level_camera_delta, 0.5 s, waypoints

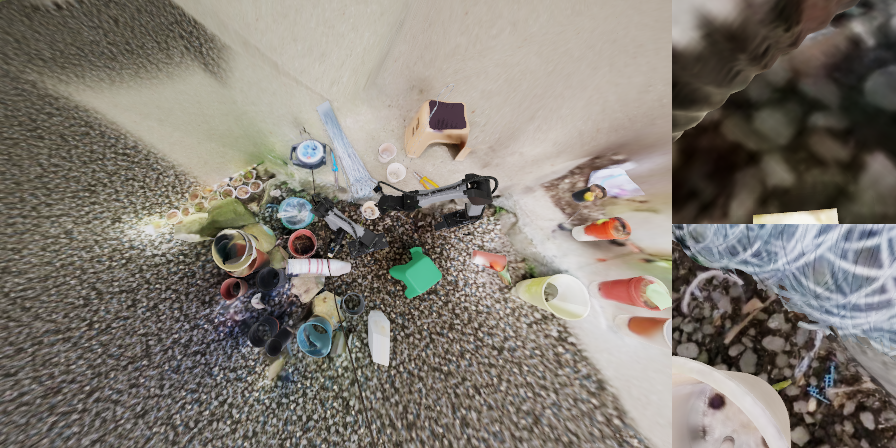R 223 1034 350, -44 85 30, 74 16 65, 6. L -29 1313 101, -36 55 -75, -89 3 45, 59. Camera 1327, 0 97 23, 100 0 0

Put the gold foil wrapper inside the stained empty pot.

R500500500500500500494 L495510508506499500468
